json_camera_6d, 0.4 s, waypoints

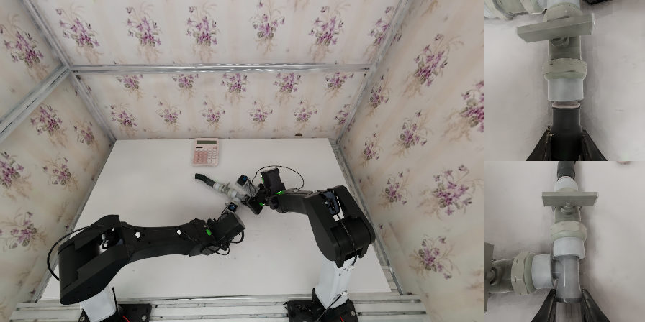R 14 156 868, -61 18 77, 52 -64 57, 25. L -77 252 790, 4 11 99, 88 47 -9, 28. Camera 791, 1 -64 -77
{"right": {"position": [0.014, 0.156, 0.868], "rotation": [-0.596, -0.746, -0.297, 0.521, -0.640, 0.565], "gripper": 0.025}, "left": {"position": [-0.077, 0.252, 0.790], "rotation": [0.479, -0.874, 0.082, 0.877, 0.472, -0.087], "gripper": 0.028}}

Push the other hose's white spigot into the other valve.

{"right": {"position": [0.014, 0.157, 0.868], "rotation": [-0.597, -0.747, -0.292, 0.519, -0.638, 0.569], "gripper": 0.040}, "left": {"position": [-0.079, 0.252, 0.790], "rotation": [0.476, -0.874, 0.095, 0.879, 0.469, -0.082], "gripper": 0.045}}
